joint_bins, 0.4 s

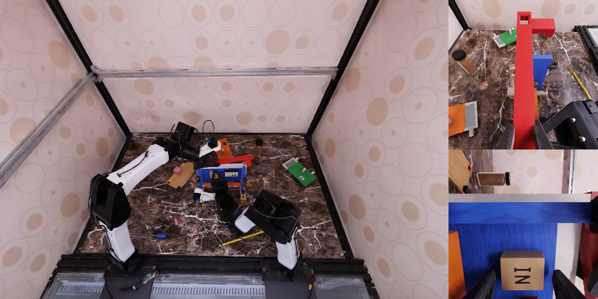R joints 54 109 33 77 37 -90, 334 -16 151, 96 29 1, -1 -2 100, 60. L joints -29 108 96 -41 46 44, 356 -23 232, 3 -84 -54, -100 -4 0, 20. Camera -121 -72 885, 64 2 -77, 2 -100 -1

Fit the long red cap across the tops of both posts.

128 128 128 128 128 128 163 128 128 128 128 128 128 0
